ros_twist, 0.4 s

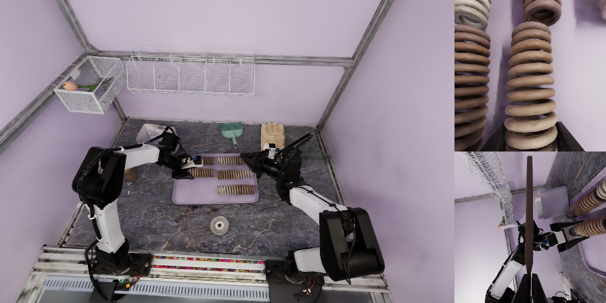R 347 -113 220, 49 86 -12, -19 -4 -98, 5. L 378 113 33, 13 -54 -83, -99 -8 -10, 46. Camera -107 -62 824, 62 1 -79, 4 -100 1

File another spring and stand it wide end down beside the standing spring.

right_twist: {linear: {x: -0.009, y: 0.074, z: -0.005}, angular: {x: 0.00, y: 0.02, z: 0.18}}
right_gripper: {position: 0.000}
left_twist: {linear: {x: 0.023, y: 0.013, z: 0.137}, angular: {x: 0.05, y: -0.08, z: 0.27}}
left_gripper: {position: 0.000}
